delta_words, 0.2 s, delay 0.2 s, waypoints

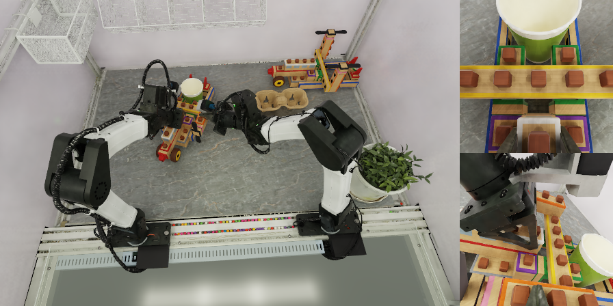R -107 702 519, -88 29 38, 28 -32 91, 0. L -204 736 551, 20 74 64, 96 0 -29, 31. Camera 844, -2 88 47, 100 2 0

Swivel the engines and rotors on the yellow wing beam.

R right 1 down 7 near 18 tipaway 4 tipright 2 L right 1 tipaway 0 close 31
